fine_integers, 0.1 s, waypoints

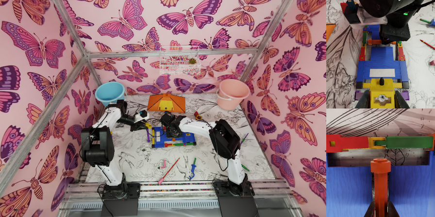R 319 3 41, 27 1 -96, 3 -100 0, 14. L 323 173 163, 3 -80 -60, -100 -3 -1, 28. Camera -118 65 872, 63 0 -78, -2 -100 -2
31877,287,4144,-31102,-547,-4342,1385,32346,17343,16306,16996,-16476,8510,2795

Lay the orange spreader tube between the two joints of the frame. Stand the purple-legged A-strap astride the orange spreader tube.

31888,299,3486,-31076,-577,-4332,0,32441,17346,16254,16996,-16476,8510,1344
